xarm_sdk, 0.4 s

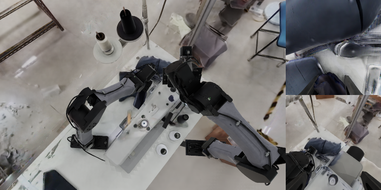R 311 -111 306, 74 2 -67, 4 -100 1, 91. L 354 38 26, 40 -10 -91, -50 -86 -13, 45. Camera 48 5 890, 25 4 -97, 5 -100 -2
right.set_servo_cartesian([311.2, -111.0, 306.4, 179.3, -47.6, 2.8])
right.set_gripper_position(844)
left.set_servo_cartesian([354.2, 37.8, 25.9, -172.1, -23.2, -33.3])
left.set_gripper_position(415)

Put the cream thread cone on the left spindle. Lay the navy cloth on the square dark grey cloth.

right.set_servo_cartesian([311.2, -111.1, 306.5, 179.2, -47.6, 2.8])
right.set_gripper_position(850)
left.set_servo_cartesian([370.7, 40.4, 38.4, -169.8, -26.6, -33.0])
left.set_gripper_position(403)
